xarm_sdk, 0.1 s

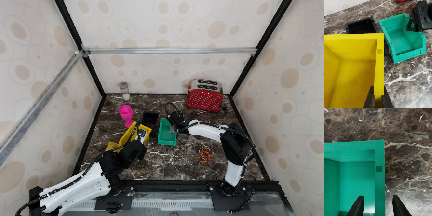R 344 -43 71, 50 5 -87, -13 -98 -13, 39. L 197 162 171, 76 -28 -59, -42 -90 -11, 9. Camera -129 61 866, 64 -1 -77, 0 -100 1
right.set_servo_cartesian([344.2, -42.8, 71.0, -171.3, -28.7, -11.6])
right.set_gripper_position(358)
left.set_servo_cartesian([196.8, 161.9, 170.5, -169.8, -53.2, -33.0])
left.set_gripper_position(82)

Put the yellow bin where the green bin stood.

right.set_servo_cartesian([339.5, -47.8, 92.2, -172.5, -28.0, -10.8])
right.set_gripper_position(362)
left.set_servo_cartesian([196.9, 162.0, 170.7, -169.8, -53.2, -33.0])
left.set_gripper_position(0)
